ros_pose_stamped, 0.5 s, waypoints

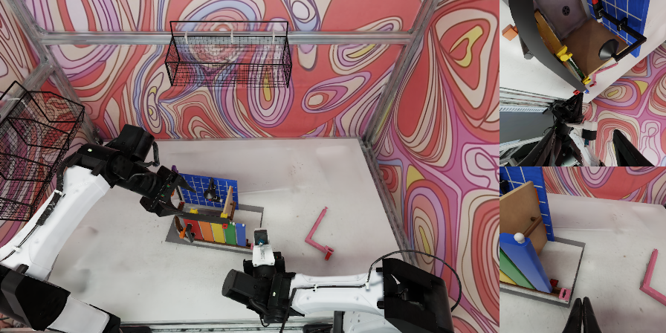R 208 -101 124, 91 -2 -41, 2 -100 9, 0. L 268 101 270, 6 -63 -77, 73 -50 47, 54. Camera -120 -59 872, 64 -1 -77, -1 -100 0
right_pose: {position: {x: 0.2079, y: -0.1006, z: 0.1236}, orientation: {x: 0.840, y: 0.033, z: 0.541, w: 0.031}}
right_gripper: {position: 0.0000}
left_pose: {position: {x: 0.2678, y: 0.1006, z: 0.2703}, orientation: {x: 0.859, y: 0.384, z: -0.109, w: 0.321}}
left_gripper: {position: 0.0543}

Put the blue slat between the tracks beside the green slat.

right_pose: {position: {x: 0.2412, y: -0.0622, z: 0.1167}, orientation: {x: 0.839, y: 0.062, z: 0.538, w: -0.047}}
left_pose: {position: {x: 0.2677, y: 0.1005, z: 0.2705}, orientation: {x: 0.859, y: 0.383, z: -0.110, w: 0.321}}
left_gripper: {position: 0.0539}
